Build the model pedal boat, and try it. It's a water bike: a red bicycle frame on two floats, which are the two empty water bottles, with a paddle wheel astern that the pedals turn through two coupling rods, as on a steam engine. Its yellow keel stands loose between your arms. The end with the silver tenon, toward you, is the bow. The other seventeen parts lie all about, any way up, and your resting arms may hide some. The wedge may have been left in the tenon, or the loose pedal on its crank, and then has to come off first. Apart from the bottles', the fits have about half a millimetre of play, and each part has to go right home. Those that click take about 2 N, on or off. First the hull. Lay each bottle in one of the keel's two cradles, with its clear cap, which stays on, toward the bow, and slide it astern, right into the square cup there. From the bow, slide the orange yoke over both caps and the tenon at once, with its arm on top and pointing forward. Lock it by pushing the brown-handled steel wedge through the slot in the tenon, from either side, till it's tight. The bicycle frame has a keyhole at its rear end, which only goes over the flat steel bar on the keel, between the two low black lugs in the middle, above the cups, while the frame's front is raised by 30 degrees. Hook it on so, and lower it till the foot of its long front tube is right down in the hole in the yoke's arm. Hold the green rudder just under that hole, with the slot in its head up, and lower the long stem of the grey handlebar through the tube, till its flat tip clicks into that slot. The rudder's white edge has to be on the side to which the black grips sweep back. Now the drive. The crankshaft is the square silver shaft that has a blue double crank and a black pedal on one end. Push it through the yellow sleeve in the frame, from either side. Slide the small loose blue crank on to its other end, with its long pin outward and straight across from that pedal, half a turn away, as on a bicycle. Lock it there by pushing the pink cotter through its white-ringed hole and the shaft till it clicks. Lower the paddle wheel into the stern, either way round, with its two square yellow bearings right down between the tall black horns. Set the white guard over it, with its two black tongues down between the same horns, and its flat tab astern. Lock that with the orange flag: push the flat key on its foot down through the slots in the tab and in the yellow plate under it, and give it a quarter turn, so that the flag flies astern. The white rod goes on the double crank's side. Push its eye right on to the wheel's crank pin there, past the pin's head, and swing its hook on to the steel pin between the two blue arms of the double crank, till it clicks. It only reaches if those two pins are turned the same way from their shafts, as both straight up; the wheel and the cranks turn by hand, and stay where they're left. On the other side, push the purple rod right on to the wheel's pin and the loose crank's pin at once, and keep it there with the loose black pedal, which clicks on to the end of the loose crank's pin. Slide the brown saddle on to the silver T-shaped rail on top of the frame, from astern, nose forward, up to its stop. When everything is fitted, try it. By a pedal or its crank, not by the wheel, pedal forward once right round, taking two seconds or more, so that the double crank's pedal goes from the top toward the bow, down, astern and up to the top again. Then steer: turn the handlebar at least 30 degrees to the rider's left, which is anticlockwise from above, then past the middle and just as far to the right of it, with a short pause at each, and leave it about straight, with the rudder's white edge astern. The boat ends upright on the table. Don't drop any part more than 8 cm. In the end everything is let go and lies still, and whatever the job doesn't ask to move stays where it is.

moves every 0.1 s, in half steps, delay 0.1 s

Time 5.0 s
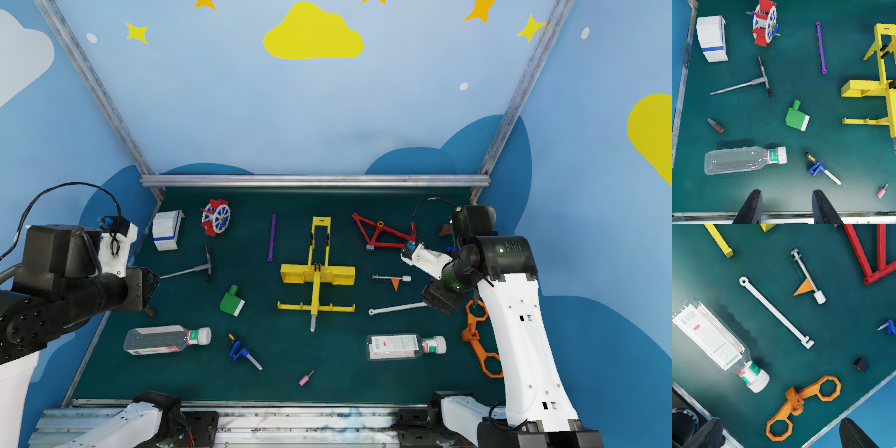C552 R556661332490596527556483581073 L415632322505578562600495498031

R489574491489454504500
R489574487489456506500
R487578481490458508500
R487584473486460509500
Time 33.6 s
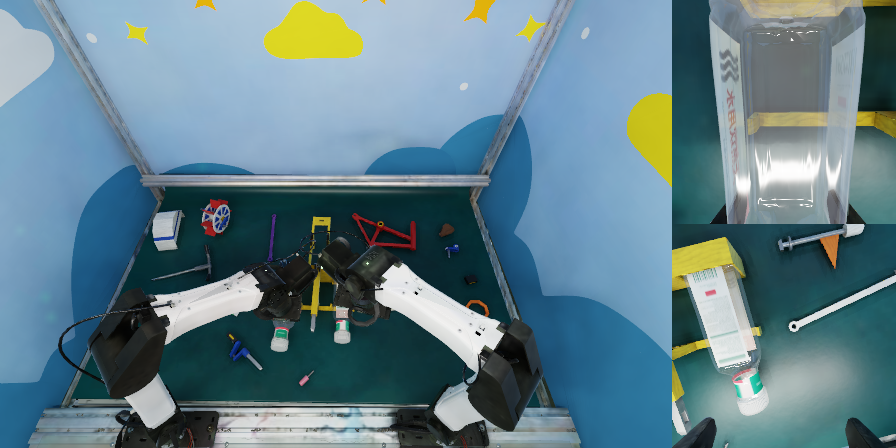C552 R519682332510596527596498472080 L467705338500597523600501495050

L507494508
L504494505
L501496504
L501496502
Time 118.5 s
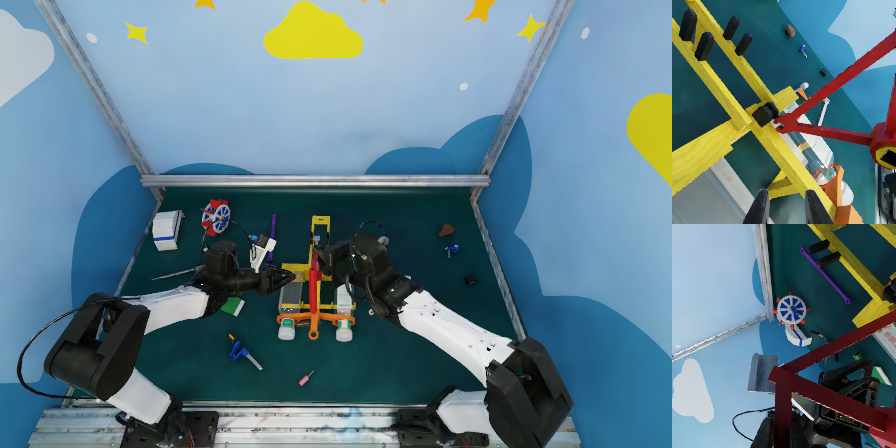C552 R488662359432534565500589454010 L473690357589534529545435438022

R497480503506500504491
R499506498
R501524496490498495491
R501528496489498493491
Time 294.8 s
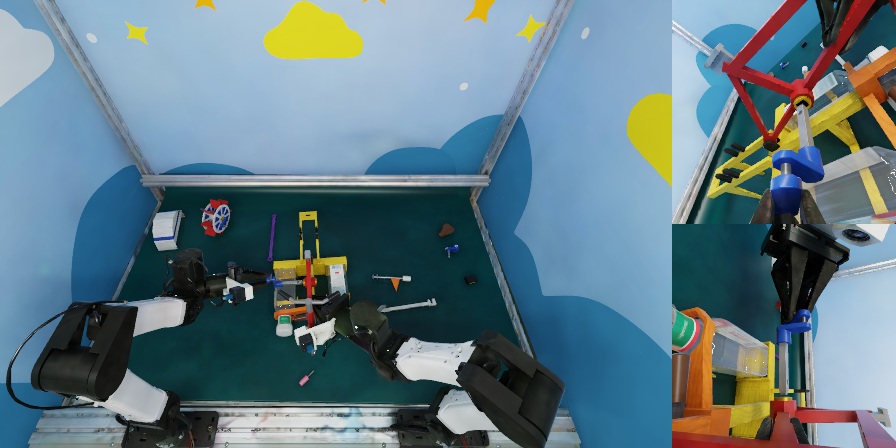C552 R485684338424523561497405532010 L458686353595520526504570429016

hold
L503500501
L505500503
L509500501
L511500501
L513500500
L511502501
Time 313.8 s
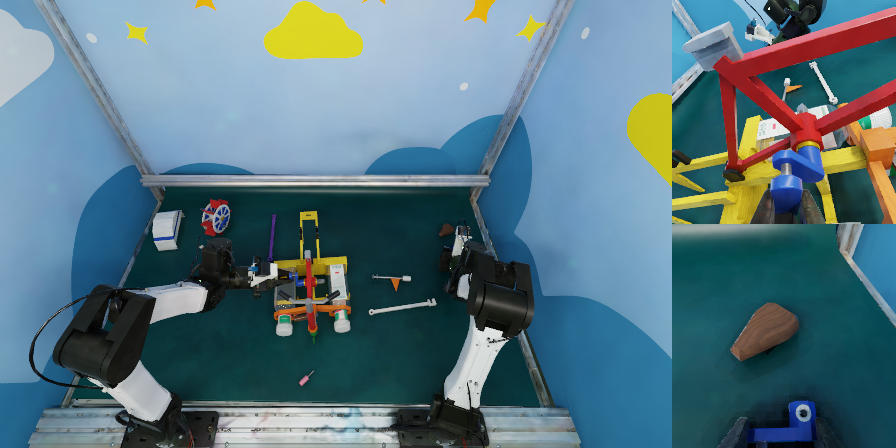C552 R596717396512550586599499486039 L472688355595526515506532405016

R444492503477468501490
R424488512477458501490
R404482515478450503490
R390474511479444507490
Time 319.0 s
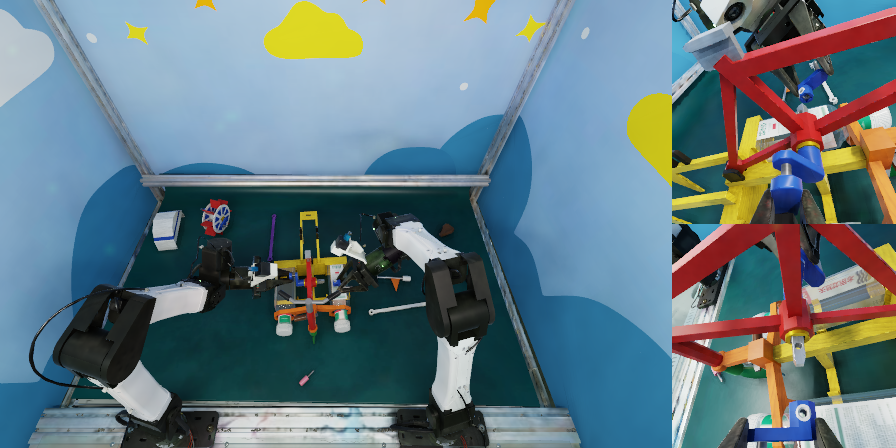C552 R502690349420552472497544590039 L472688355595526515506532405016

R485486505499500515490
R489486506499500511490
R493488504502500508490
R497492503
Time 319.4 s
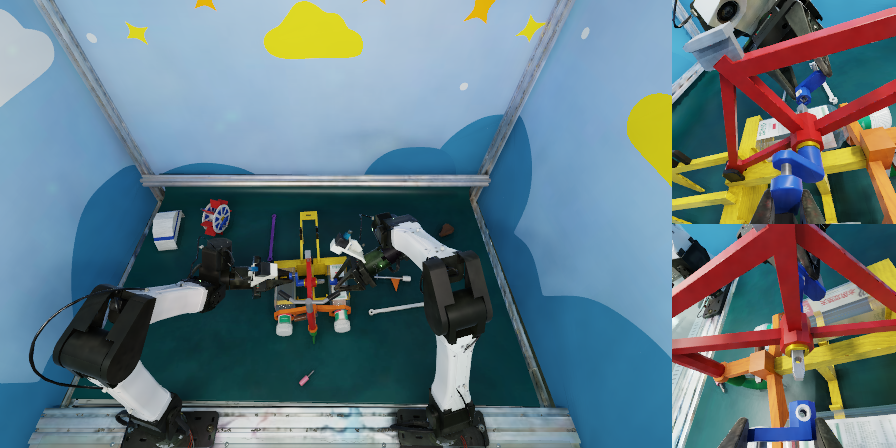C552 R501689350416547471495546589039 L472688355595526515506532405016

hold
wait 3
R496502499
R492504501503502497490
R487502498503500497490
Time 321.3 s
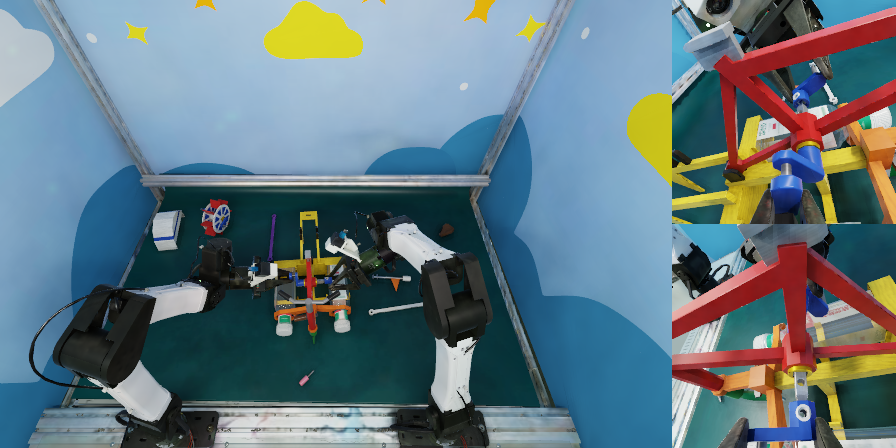C552 R497688350416546472494543590039 L472688355595526515506532405016

R502504499
hold
hold
hold
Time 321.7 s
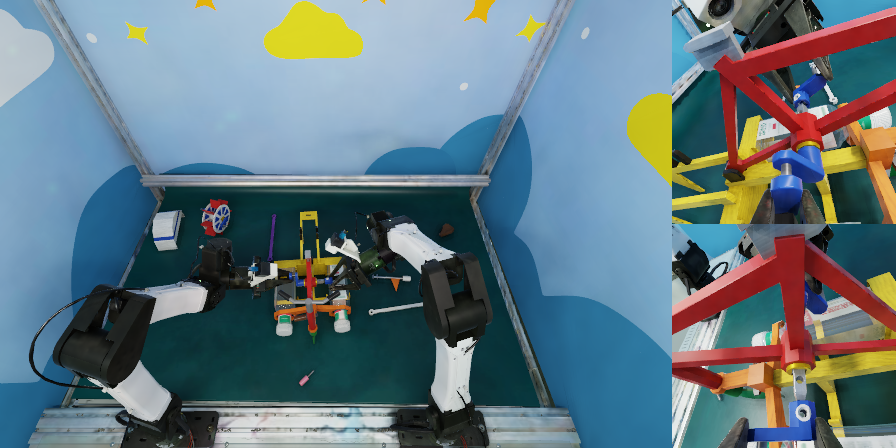C552 R498688350416547472495543590039 L472688355595526515506532405016

R496500499501500502490
R492498501
R490498501
R488496502
R487496500
R487496498
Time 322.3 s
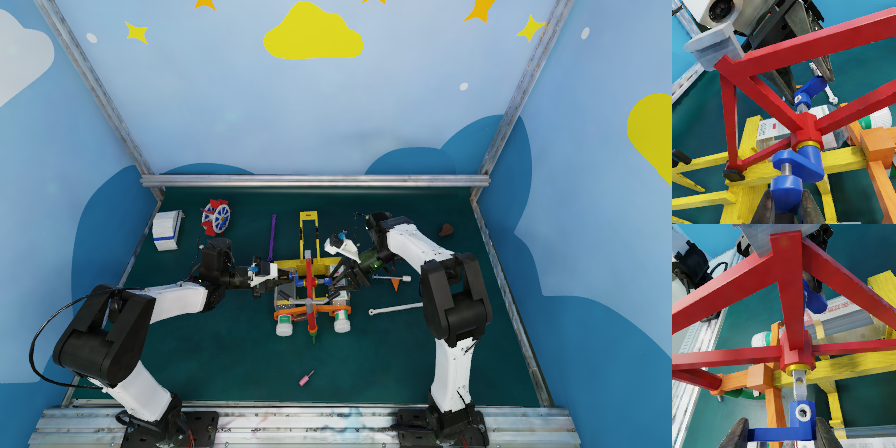C552 R497689350416547472495544590039 L472688355595526515506532405016

R489498497
R491498499
R494500500
R494500500
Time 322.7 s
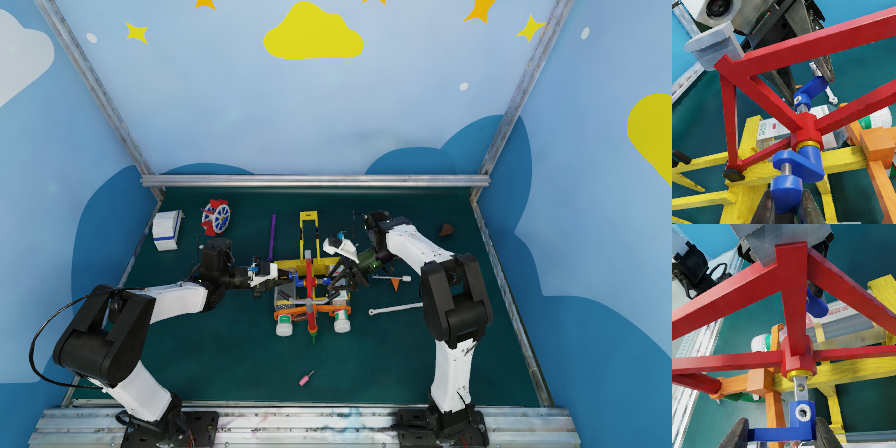C552 R496688349416547473495543590039 L472688355595526515506532405016

R493500498
R494500500
R496500499
hold
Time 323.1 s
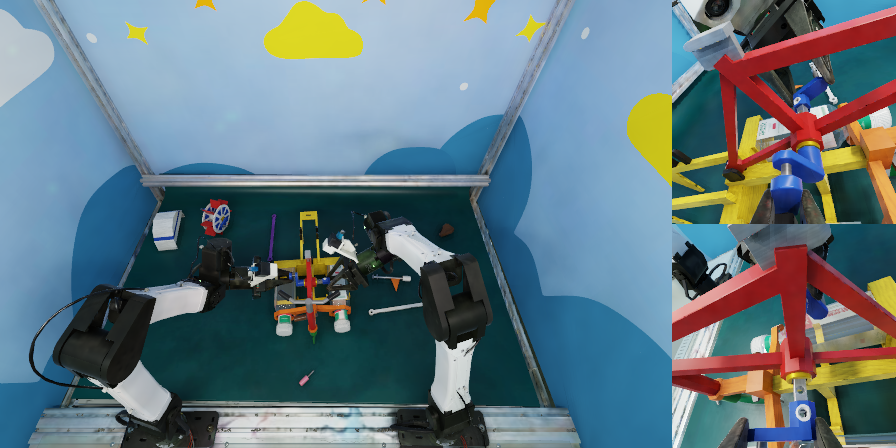C552 R496688350416547473495543590039 L472688355595526515506532405016

hold
hold
hold
hold
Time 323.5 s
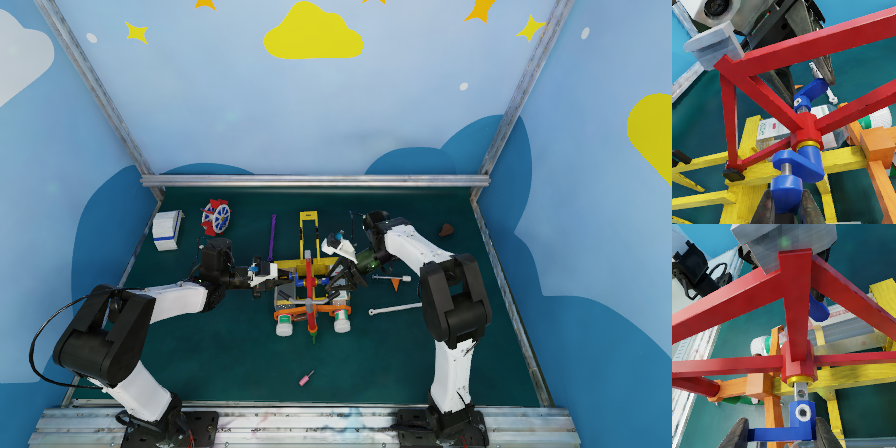C552 R495688349416547473494542591039 L472688355595526515506532405016

hold
R496500499500502500490
R490502501
R486502502
R485502501
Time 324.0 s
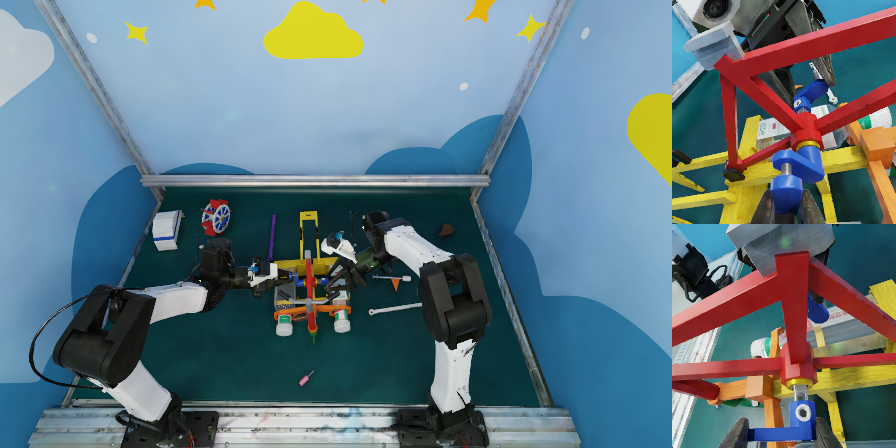C552 R494688349416546473495543590039 L472688355595526515506532405016

R487502500
R491500499
R491500499
R493500498
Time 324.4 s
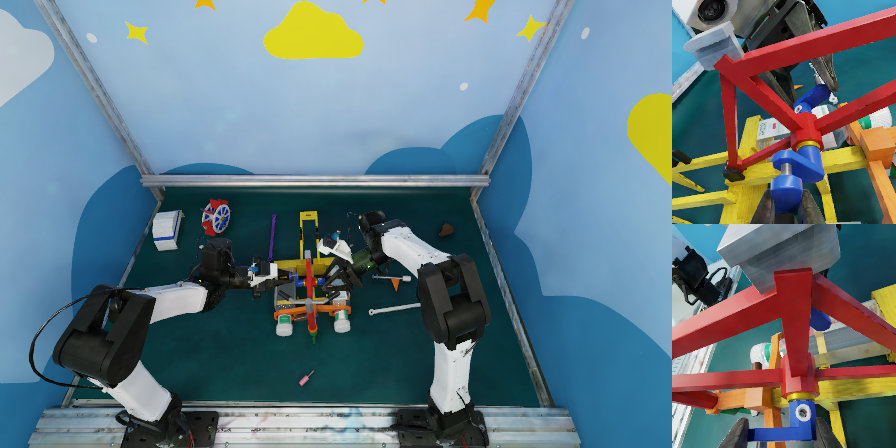C552 R492688349415546473494543590039 L472688355595526515506532405016

hold
hold
hold
hold
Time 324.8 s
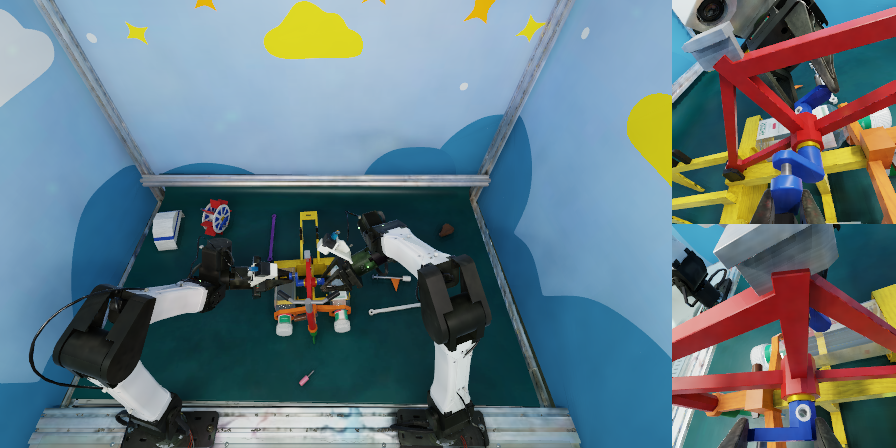C552 R492688349415546473495544590039 L472688355595526515506532405016

R500500500502500499490
R502500499500500500490
R502500499498500501517
R503500497498500501517
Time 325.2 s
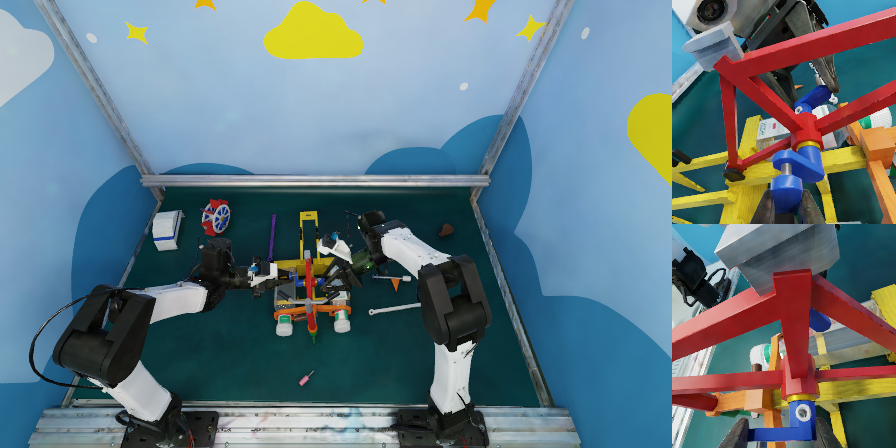C552 R492688349415546474495543590041 L472688355595526515506532405016

R509498495498498501512
R515496495
R525490498498498501500
R530484503
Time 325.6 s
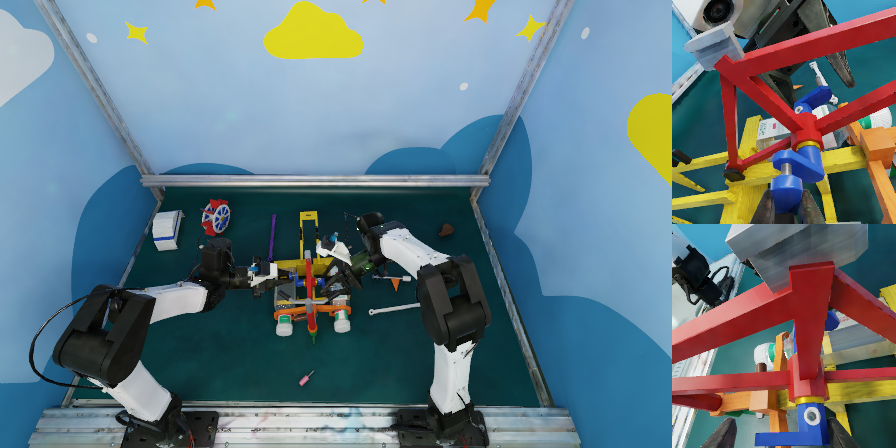C552 R492689347416546472494544589055 L472688355595526515506532405016

R539478508
R545472510496500501500
R551466513
R552468512
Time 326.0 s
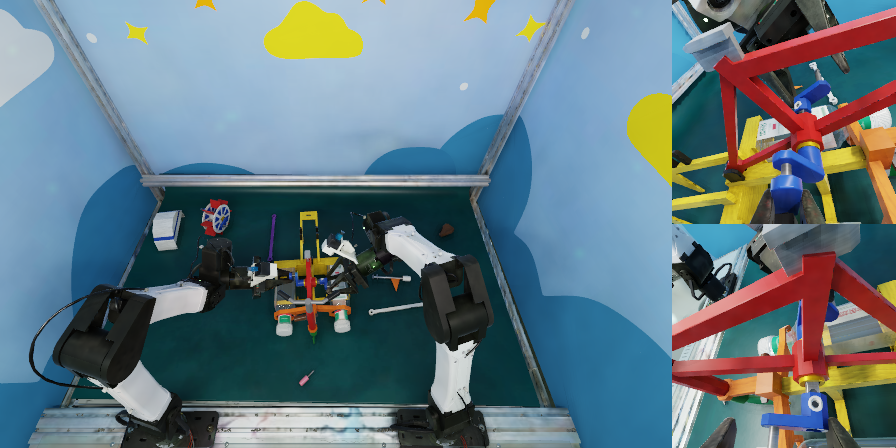C552 R496686348416547472493543590055 L472688355596526515506532405016

R554470516492502501500
R556476522492504501500
R539452529497506505500
R525426532505508509500
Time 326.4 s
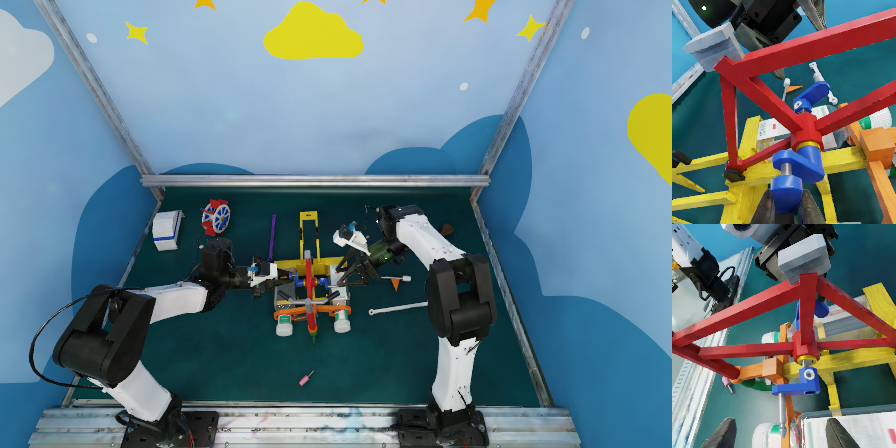C552 R503680351416547473494542590055 L472688355596526515506532405016

R509398529514508512500
R504378524519510513500
R499360511530508513500
R496346501537506511500
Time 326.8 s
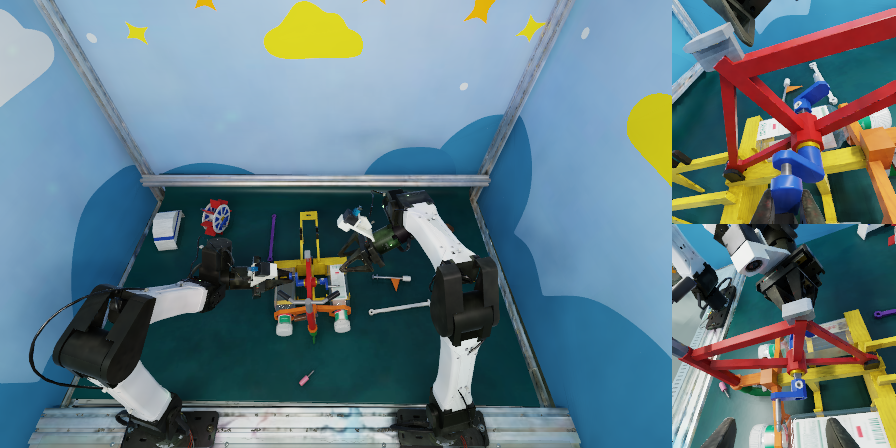C552 R504668355414547479495533594055 L472688355596526515506532405016

R477364469539496502493
R459390446537488492493
R450438430530484482492
R457472432525484475500
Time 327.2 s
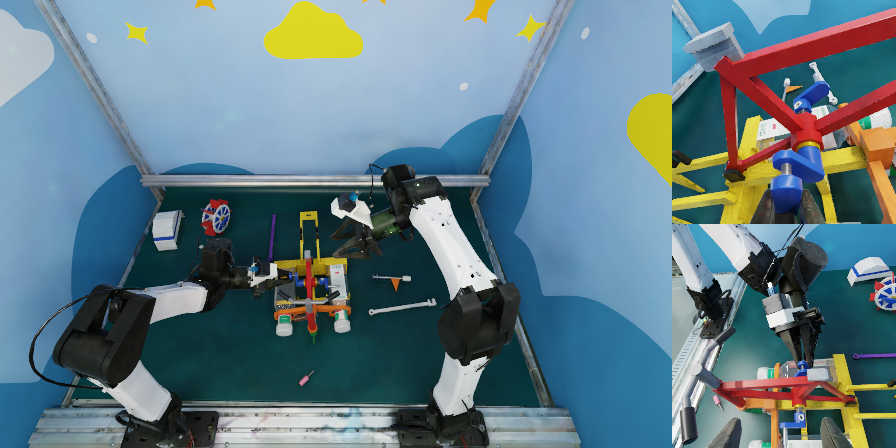C552 R498647349414548485489512599048 L472688355596526515506532405016

R475492456522492476500
R479506461524492471500
R478514457529492467500
R486512471525494473500
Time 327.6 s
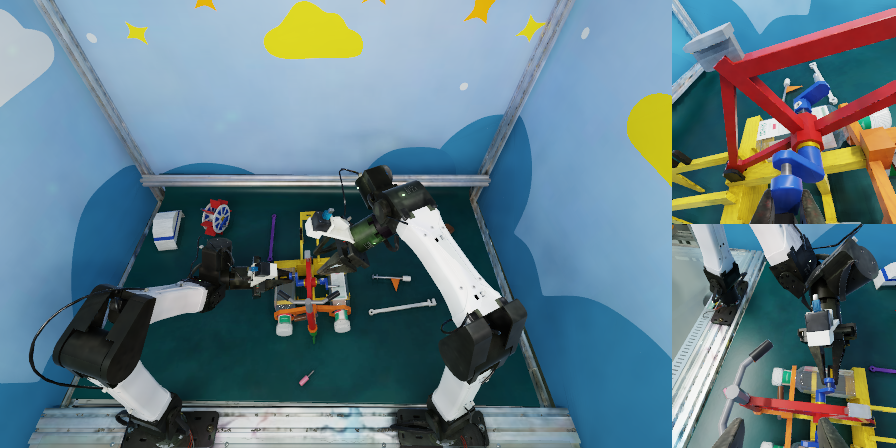C552 R490646337422559481479503598045 L472688355595526515506532405016

R489514468527494472494
R489522468530492469494
R493522477524496475500
R493524473529494474500
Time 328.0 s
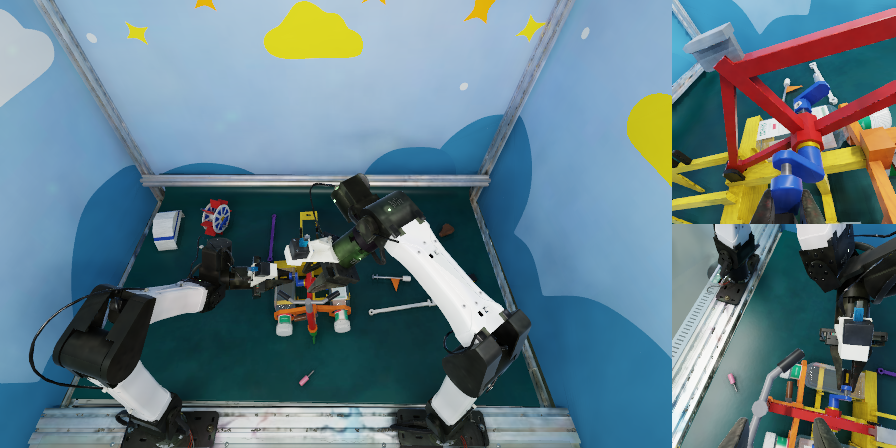C552 R486647327432571482469495595039 L472688355595526515506532405016

R496528476534494470500
R492530469542490467493
R491530467546488468493
R496532476549490469493
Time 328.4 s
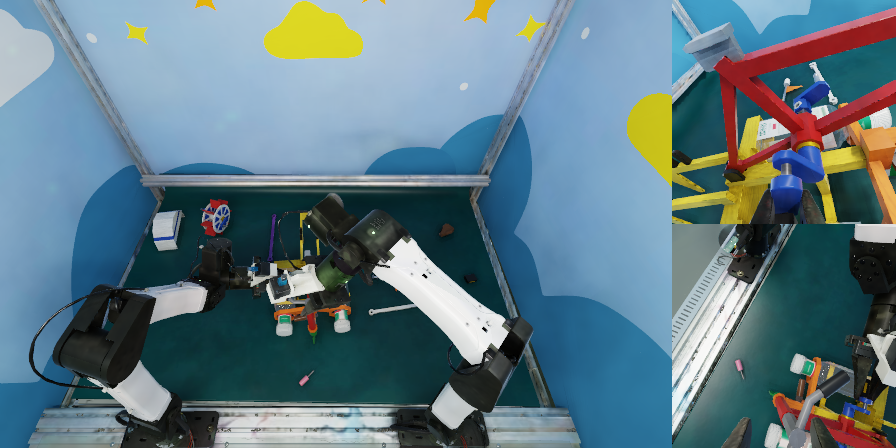C552 R483651316445582485457487589034 L472688355595526515506532405016

R494532481550492473500
R488538483549490476495
R484544484547490476500
R481556494539492477500
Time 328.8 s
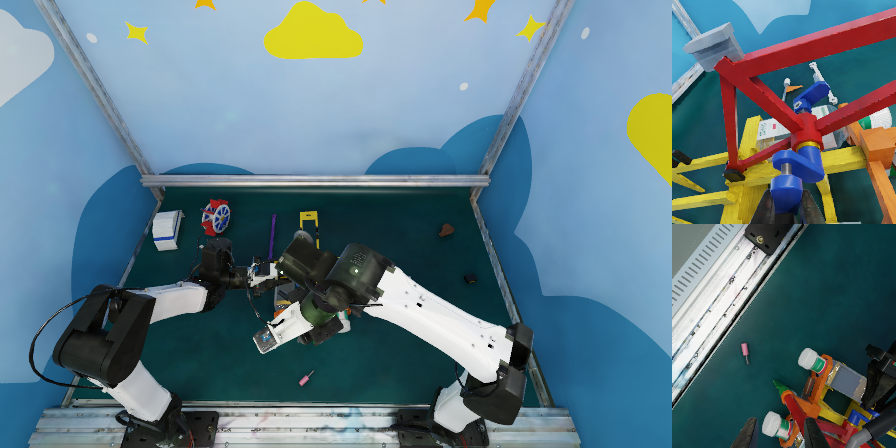C552 R481658305459591496443478579027 L472688355595526515506532405016

R479564500531494479500
R480566509525496481500
R482578514517498480500
R481588519510500478500
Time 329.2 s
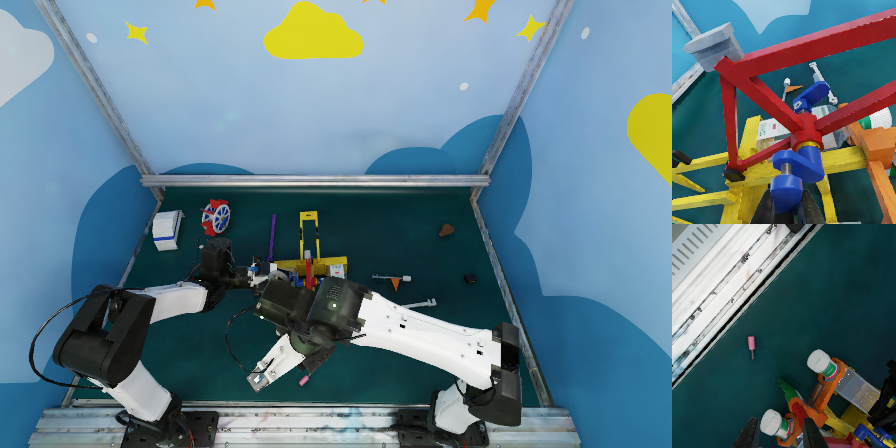C552 R480667299470595504433476570026 L472688355595526515506532405016

R484596522505502477500
R484572522505504484500
R490570520503504484500
R496574520501504485500
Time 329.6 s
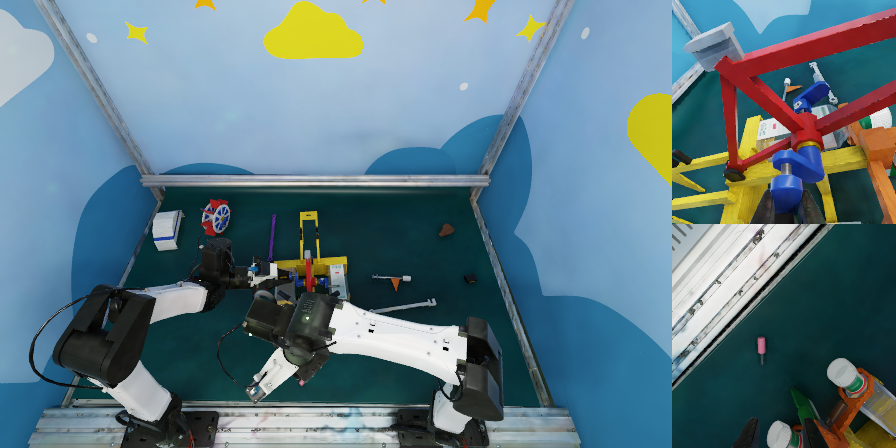C552 R479680299481598503430484569026 L472688355595526515506532405016

R502592518500502479500
R502576518500502481500
R502570518501502485500
R504564518502502487500
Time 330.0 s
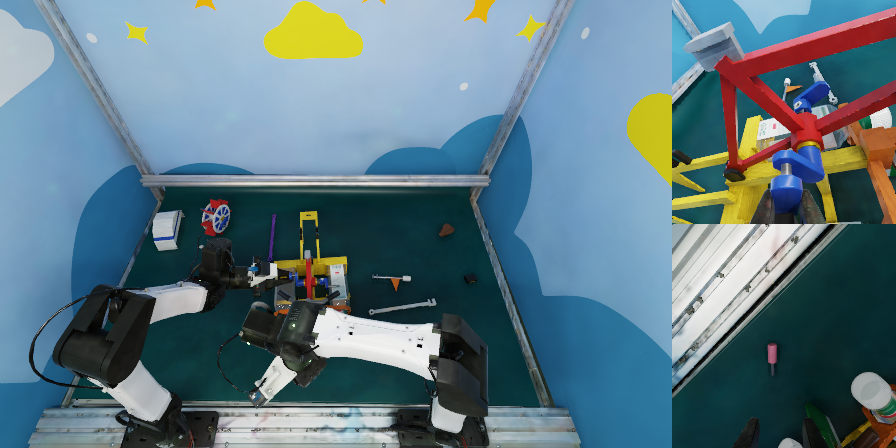C552 R480692299490599501429492570026 L472688355595526515506532405016

R507568516501502485500
R507564516501502485500
R506554517503502489500
R506544517504502492500
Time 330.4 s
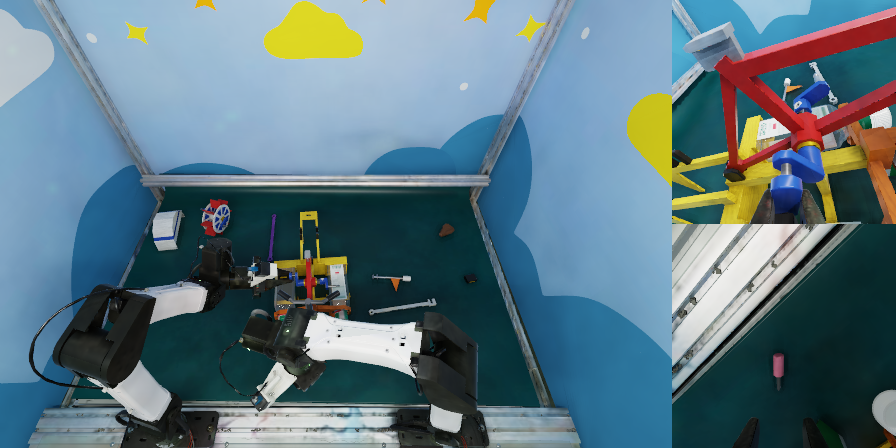C552 R481700298495600499428497570026 L472688355595526515506532405016

R506540517502502493500
R506538517502502493500
R506536517504502492500
R506534517502502493500
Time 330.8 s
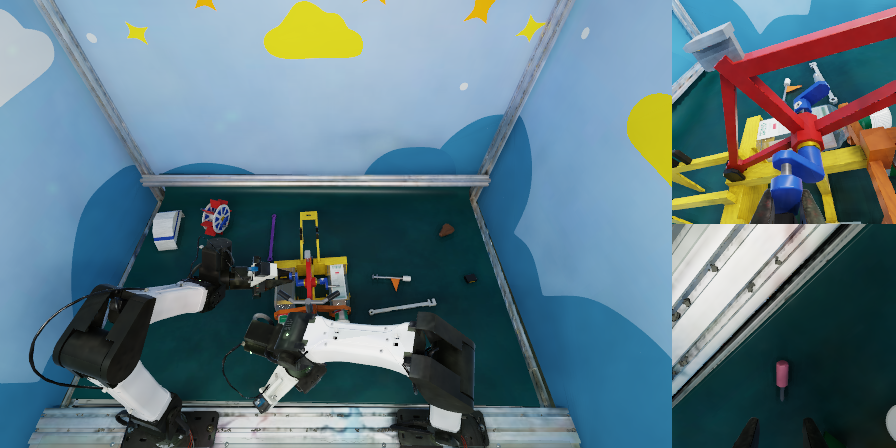C552 R481704298496600499428498570026 L472688355595526515506532405016

R507532516502502493500
R507532516501502491500
R507528516501502491500
R506522517502502493500
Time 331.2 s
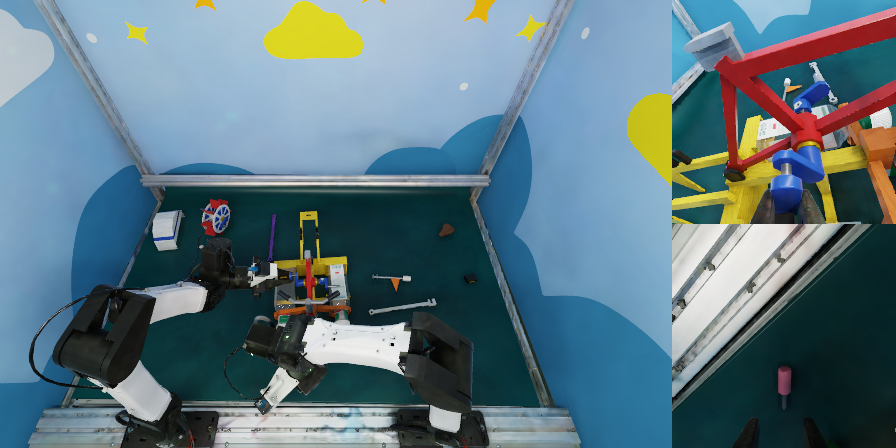C552 R482706298497600498428499570026 L472688355595526515506532405016

R507518516502502493500
R507516516502502493500
R507516516502502493500
R507516516502502493500
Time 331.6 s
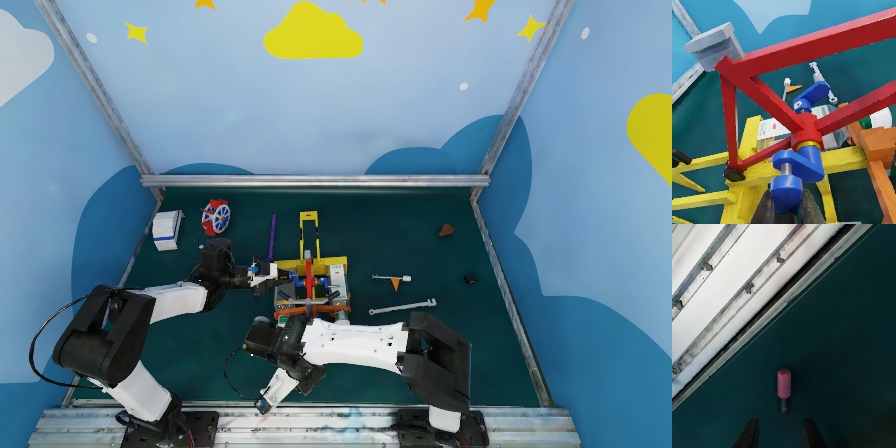C552 R482707298497600498428499570026 L472688355595526515506532405016

R506514513503502495500
R504508513
R503502510
R502502506
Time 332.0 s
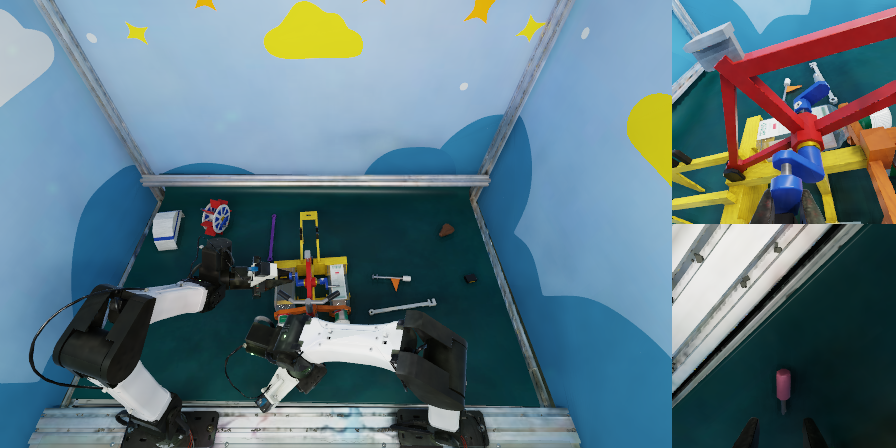C552 R482709299499600499429500570026 L472688355595526515506532405016

hold
hold
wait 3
R498514501
R494524502501500502500
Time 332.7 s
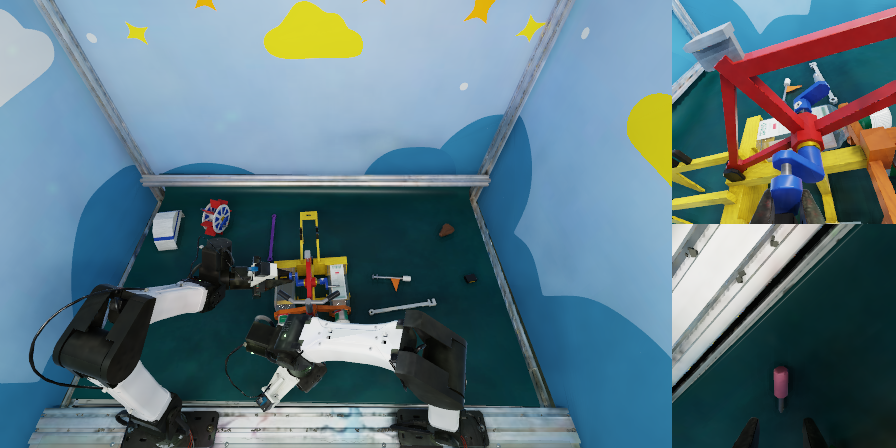C552 R482709300499600500429500570026 L472688355595526515506532405016

R494528502
R494524502
R494518502
R494518502
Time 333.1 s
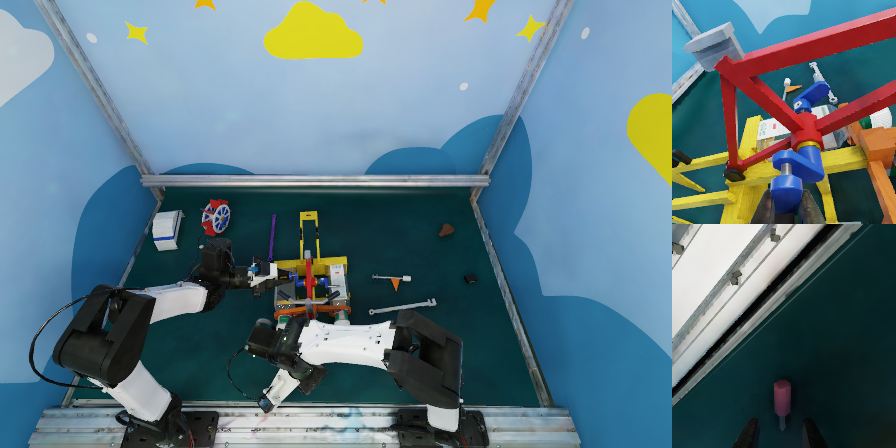C552 R482713300500600499429500570026 L472688355595526515506532405016

R496516501
R498516501
R500516500500500500500
R500514500
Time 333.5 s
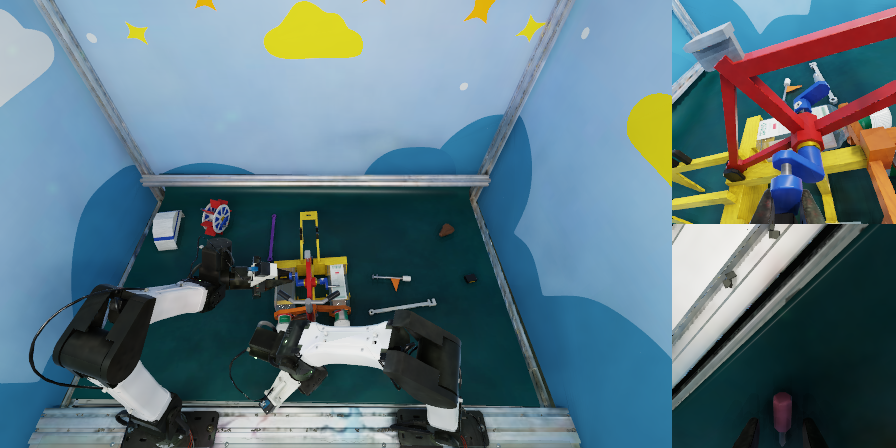C552 R483716300500600500429500570026 L472688355595526515506532405016

R498510501
R498504501
hold
hold
